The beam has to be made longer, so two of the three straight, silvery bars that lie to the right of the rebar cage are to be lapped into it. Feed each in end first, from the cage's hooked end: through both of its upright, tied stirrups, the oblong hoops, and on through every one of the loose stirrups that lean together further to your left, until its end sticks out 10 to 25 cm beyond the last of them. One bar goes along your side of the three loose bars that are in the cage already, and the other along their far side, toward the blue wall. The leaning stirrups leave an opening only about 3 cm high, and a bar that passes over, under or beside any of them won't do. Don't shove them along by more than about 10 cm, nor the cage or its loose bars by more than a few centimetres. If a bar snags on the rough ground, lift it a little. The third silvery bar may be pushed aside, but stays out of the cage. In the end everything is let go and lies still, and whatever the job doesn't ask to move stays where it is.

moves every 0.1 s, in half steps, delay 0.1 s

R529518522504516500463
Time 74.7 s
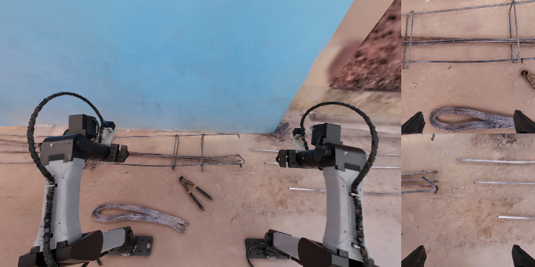C549 R593634332504587548600498496093 L415633336500588548600502496093

R556538543508532500463
R582552564512546499480
R594550579518552499500
R601542589522556495500
R605538590526558495500
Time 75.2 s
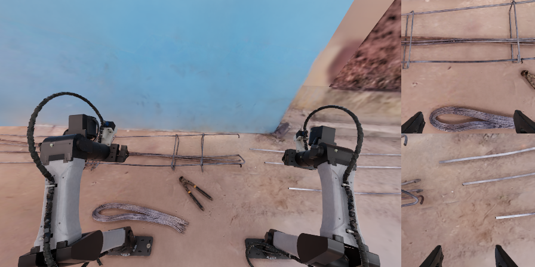C549 R605646339513588546596500473057 L415633336500588548600502496093

R605536590526558493500
R609536588526560493500
R609536586526560493500
R611536584526562493500
R611538580526562493500
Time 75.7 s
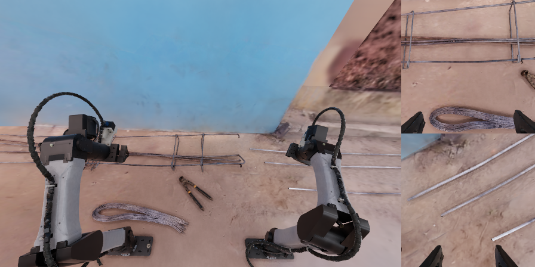C549 R622658353529584545582502443057 L415633336500588548600502496093

R610536578526562491500
R610532578526562491500
R613524582527562488500
R615516582529564488500
R614518578527564488500
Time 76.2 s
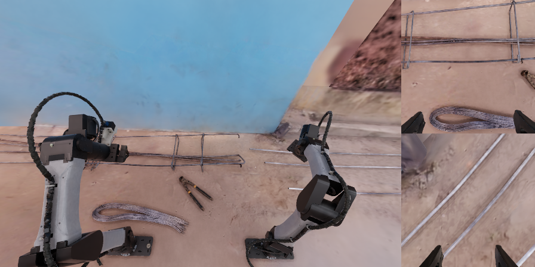C549 R639672367545582537558505419057 L415633336500588548600502496093

R614522574525564489500
R612528570523564489500
R610532564522564491500
R607536558522564491500
R597540545518566493500
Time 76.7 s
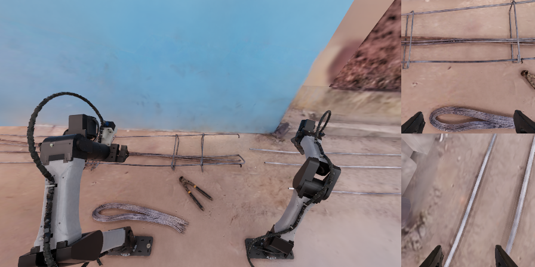C549 R659682383558576528527514405057 L415633336500588548600502496093

R586546529514566495500
R571556514506550496500
R560566499500532496500
R547582481494520498500
R545584480494514496500
